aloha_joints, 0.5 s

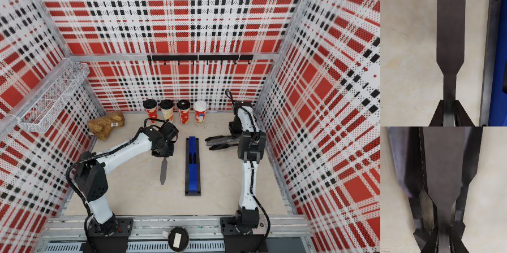R joints -5 143 136 -86 0 80, 466 -339 66, -6 1 -100, -99 -10 6, 14. L joints -42 105 89 -60 -11 -39, 316 63 134, 29 -2 -96, -3 -100 1, 14. Camera -131 -67 883, 64 0 -76, -1 -100 -1
[-0.729, 1.829, 1.551, -1.053, -0.190, -0.677, 0.15, -0.080, 2.499, 2.371, -1.503, -0.004, 1.390, 0.15]

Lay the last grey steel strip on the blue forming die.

[-0.875, 2.067, 1.872, -1.208, -0.235, -0.846, 0.00, -0.082, 2.513, 2.371, -1.478, -0.030, 1.395, 0.00]
